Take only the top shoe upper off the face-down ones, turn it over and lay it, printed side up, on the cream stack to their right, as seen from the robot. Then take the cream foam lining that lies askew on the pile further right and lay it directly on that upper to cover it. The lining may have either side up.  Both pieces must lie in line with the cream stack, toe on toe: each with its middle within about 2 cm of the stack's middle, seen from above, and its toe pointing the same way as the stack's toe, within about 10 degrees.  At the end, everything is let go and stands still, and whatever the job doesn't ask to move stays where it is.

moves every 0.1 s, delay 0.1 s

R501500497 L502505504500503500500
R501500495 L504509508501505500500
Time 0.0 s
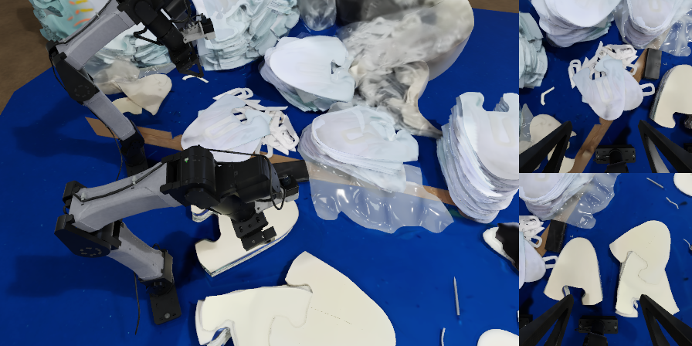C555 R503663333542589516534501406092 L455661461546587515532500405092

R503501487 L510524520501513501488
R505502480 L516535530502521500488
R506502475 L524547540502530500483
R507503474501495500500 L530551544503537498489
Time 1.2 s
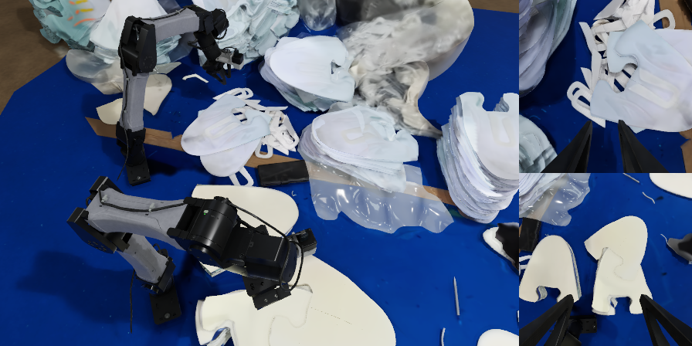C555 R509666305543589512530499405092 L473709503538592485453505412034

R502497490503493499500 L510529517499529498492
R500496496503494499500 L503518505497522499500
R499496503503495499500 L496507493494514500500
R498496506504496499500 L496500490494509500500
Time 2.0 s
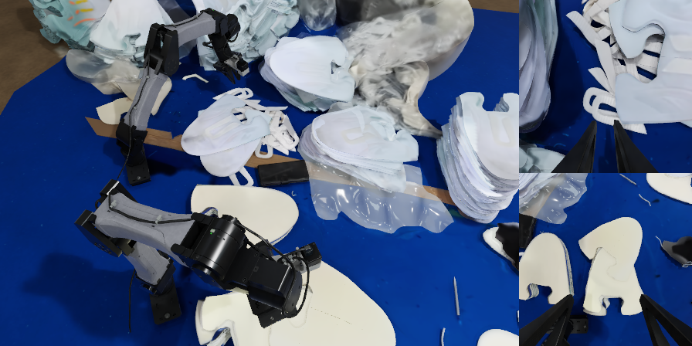C555 R511666299544589514534498406092 L480719514534592481428512431025

R498497505503498500500 L495502489492501501500
R499499504 L497502492494500501500
R499500503 L499501494496500500500
L500499497
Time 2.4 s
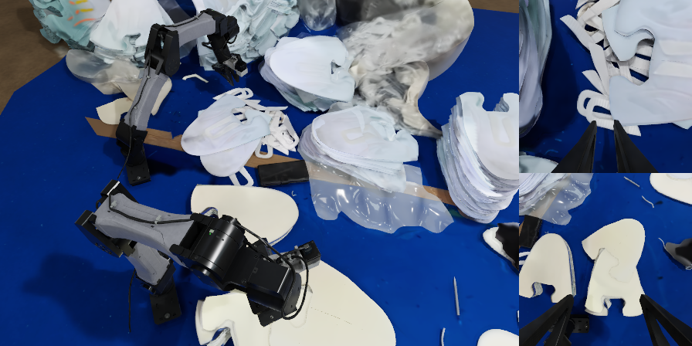C555 R510665300544588517536500407092 L478720511534591475428508431025

hold
hold
hold
hold
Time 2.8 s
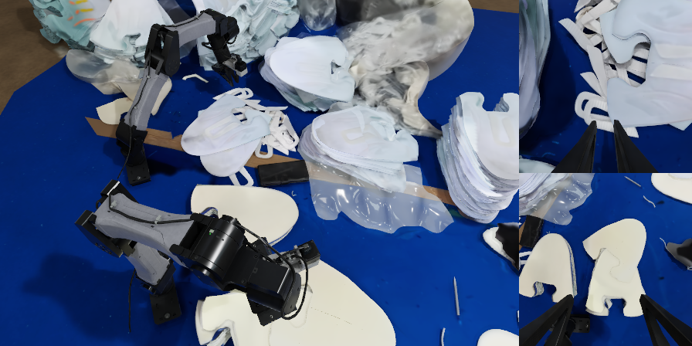C555 R510665300543588518536501407092 L478719511534590473428506431025

L506510494501501500500
L512520486501502500500
L517536479501503500500
L524541477503504499500
L524531487505503497500
L520522498507501495500
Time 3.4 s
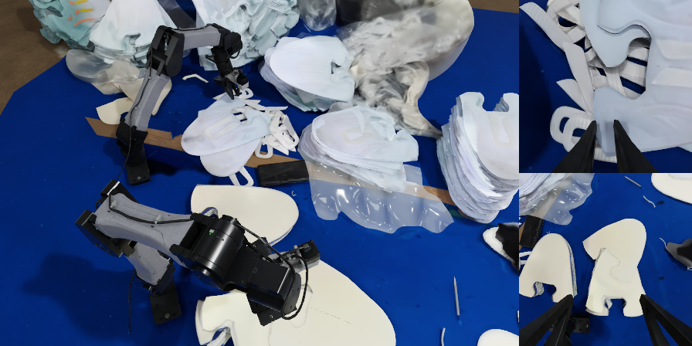C555 R510665300543588518536501407092 L479732503529590468425501434025

L513511506506499496500
L508507505504498497500
L506506505504498498500
L506506505504498499500
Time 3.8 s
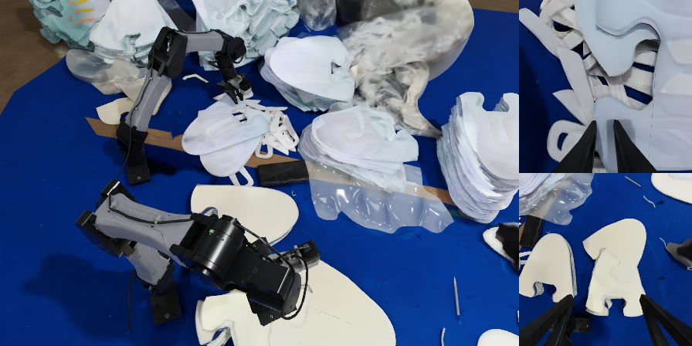C555 R510665300543588518536501407092 L482735502530590468424503435025

L506506504504498499500
L506506504504498499500
L505506505504498499500
L505506505504499499500
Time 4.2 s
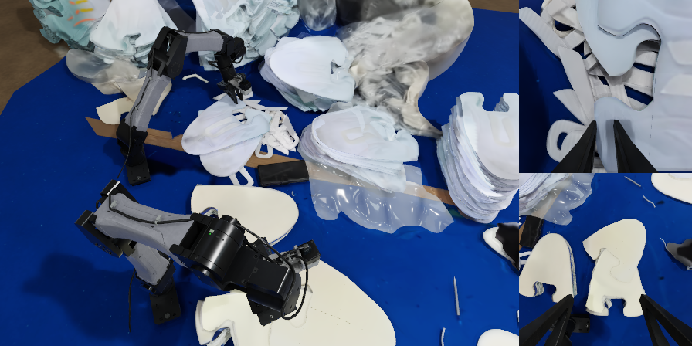C555 R510665300543588518536501407092 L482735502531590468424503435025

L505506505505499499500
L505506505505499499500
L505506505505499499500
L505506505504499499500
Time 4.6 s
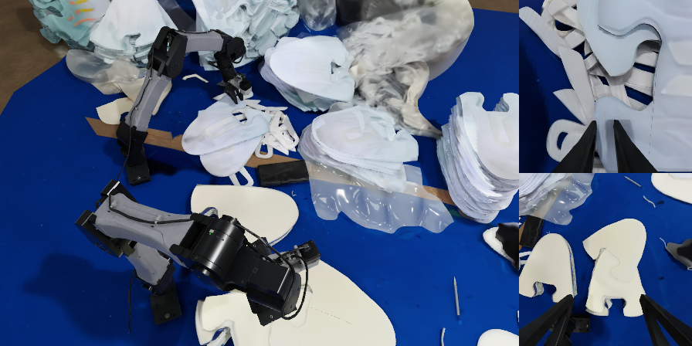C555 R510665300543588518536501407092 L482735502531590469425503434025

L505506505504499499500
L503500503504500499500
L502495501504500499500
L505495504504500499500
L508496507505500499500
L509497508505500498500
L508499508505500498500
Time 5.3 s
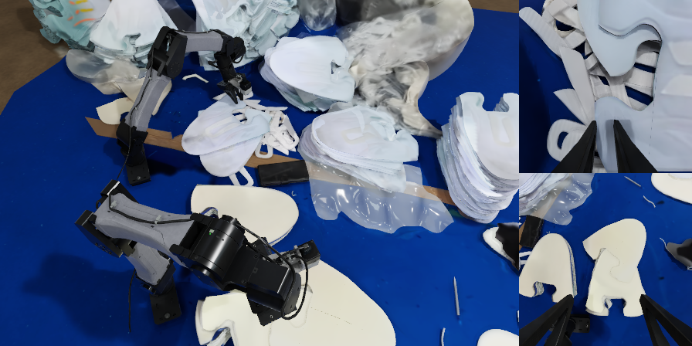C555 R510665300543588518536501407092 L482735502531590469425504434025

L507501506504500499500
L506501505504500499500
L506501504503500500500
L505501504503500500500
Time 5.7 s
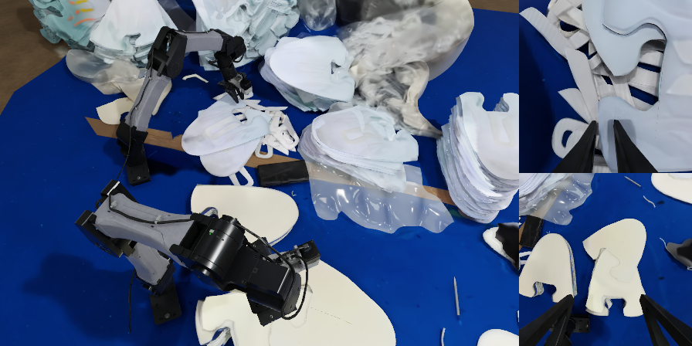C555 R510665300543588518536501407092 L483735503532590470425505434025

L505501503
L505501503
L505501503
L504501503
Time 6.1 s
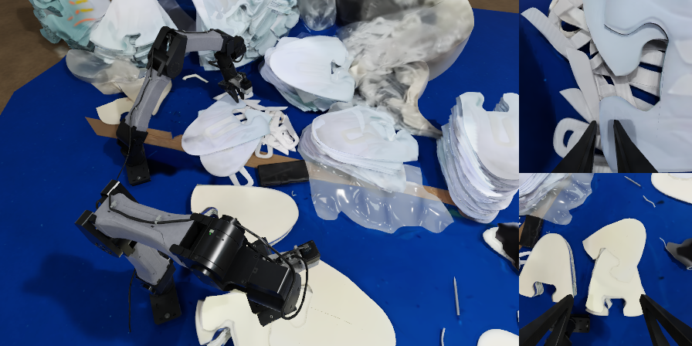C555 R510665300543588517536501407092 L483734503533590471425506434025

L502501502
hold
hold
hold
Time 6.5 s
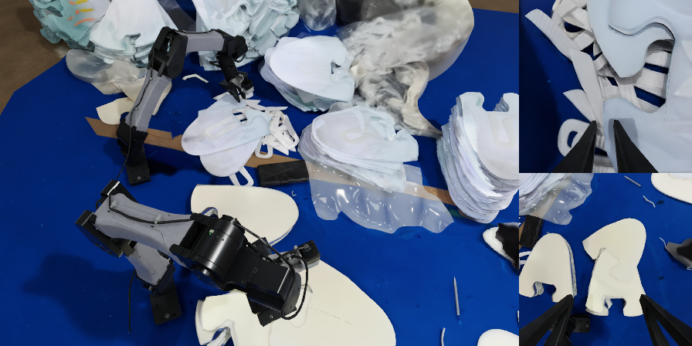C555 R510665300543588517536501407092 L484734504533590472425507434025

hold
L499501500500500500475
L499501500500500500475
L499501500500500500491
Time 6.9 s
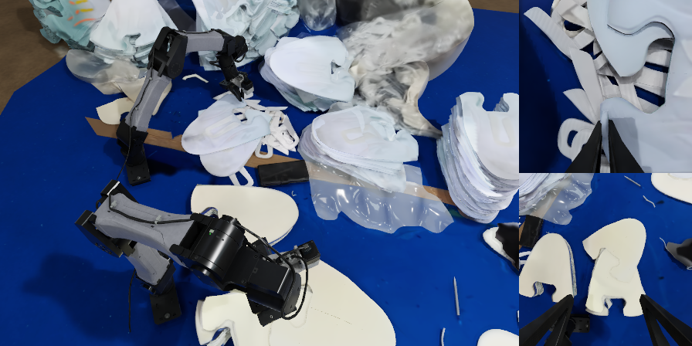C555 R510665300543588517536501407092 L484735504533590473425507434009

L499500499500500500491
L499500499500500500491
L497491497
L495481495500500499491
L491461491501500498492
L486441487502500497491
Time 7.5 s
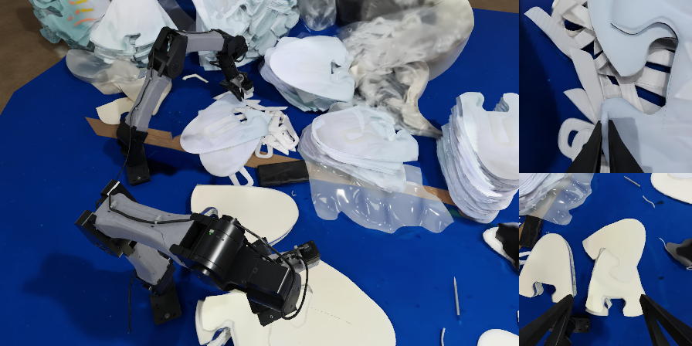C555 R510665300543588517536501407092 L484735504533591473425508434009

L485432486503500496491
L486431488503500496491
L488451489502500497492
L490471490
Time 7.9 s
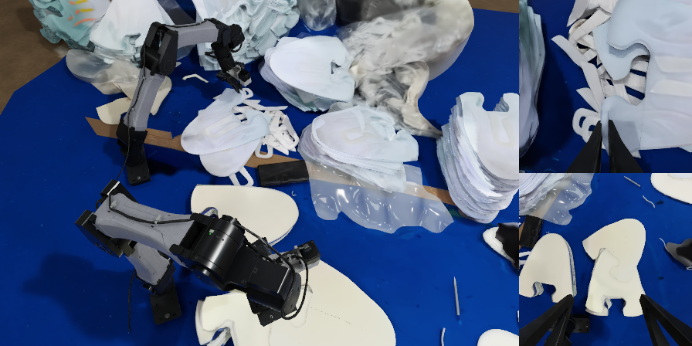C555 R510665300543588517536501407092 L483721502536590476425512435009

L492480492
L492481493
L493481493
L493481493
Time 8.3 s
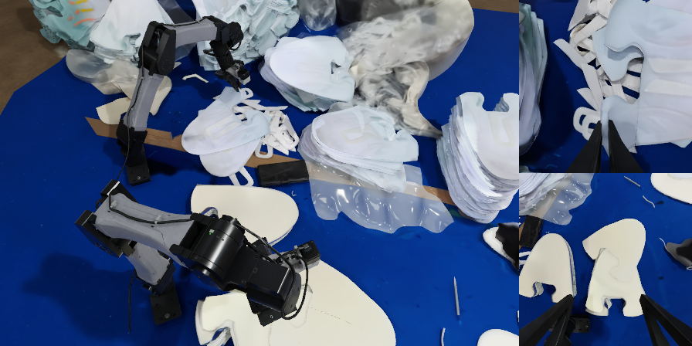C555 R510665300543588517536501407092 L482719502535590476425512435009

L494482494
L496486496
L498492498
hold
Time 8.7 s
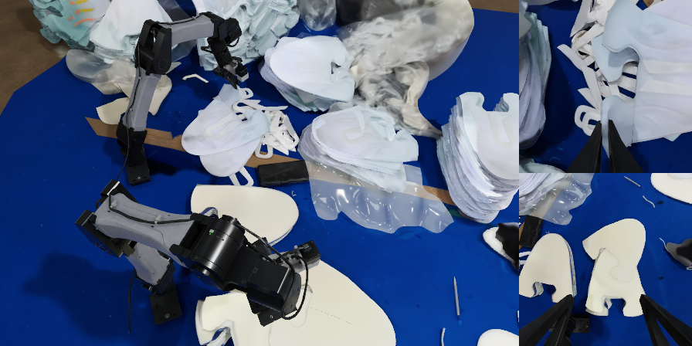C555 R510665300543588517536501407092 L481714500536590477425513435009

L500503500
L500503501
L501502501
L501502500
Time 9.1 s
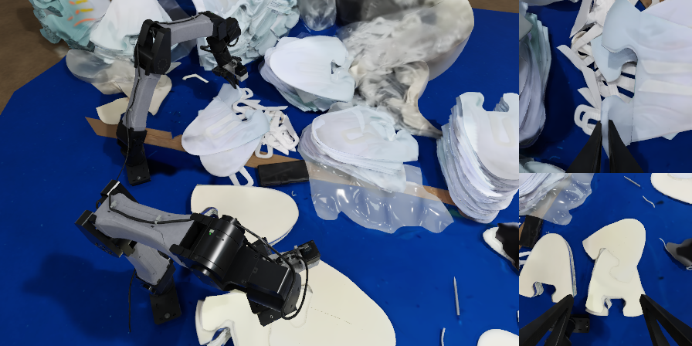C555 R510665300543588517536501407092 L480714500536590477425512435009

L502502500
L502502500
L502502500
L501502500
L501502500
L501502501
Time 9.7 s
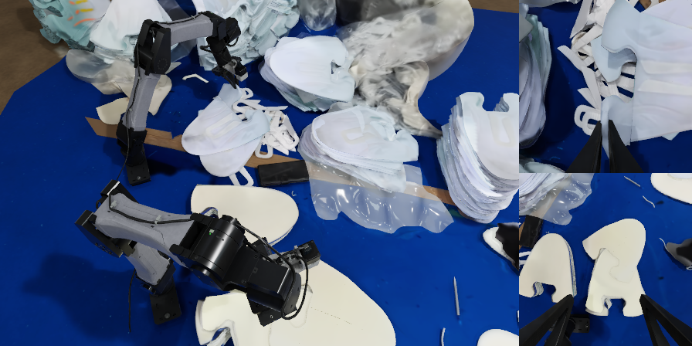C555 R510665300543588517536501407092 L480714500536590476425513435009

L501502501
L499498499
L498493498501500499492
L493479494503501496492
L489464490505501494492
L484438487510502490492
L483418485513502486492
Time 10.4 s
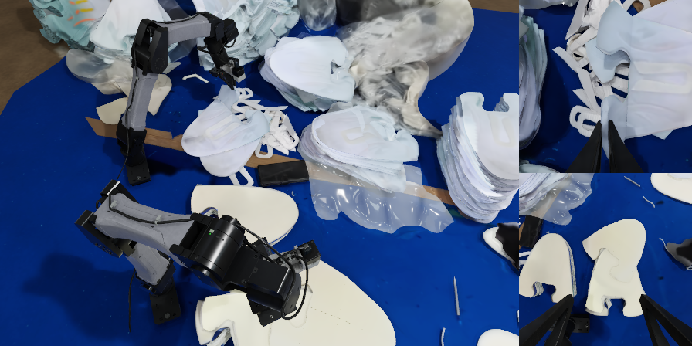C555 R510665300543588517536501407092 L478712497537590476425513435009

L481411478514503485492
L479414472512504485492
L485421462510506486492
L491427455508507487492
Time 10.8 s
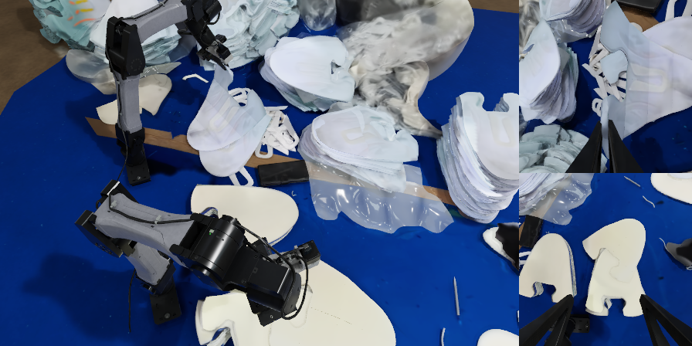C555 R510665300543588517536501407092 L472684492551585488428535441009

L502429445508509487492
L511427436509511486492
L520423429510513484492
L520422427509511483492
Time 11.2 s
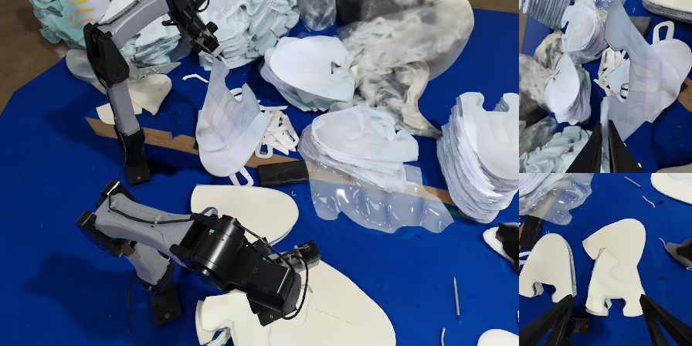C555 R510665300543588517536501407092 L473664476560579489427549453009

L521428426507510483491
L520435426505509484491
L522447424503509486491
L524456425503508487491
